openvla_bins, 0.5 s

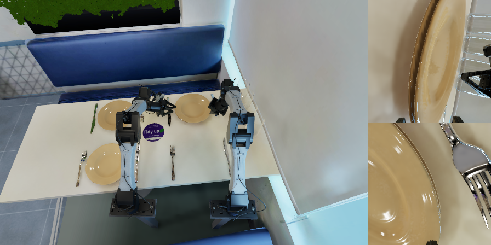R 158 -59 1139, -39 35 85, 80 58 13, 0. L -68 -81 1165, 90 8 43, 39 -60 -70, 40. Camera 972, -2 -55 -83

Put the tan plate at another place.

127 134 135 127 128 126 0 134 131 126 128 128 128 115
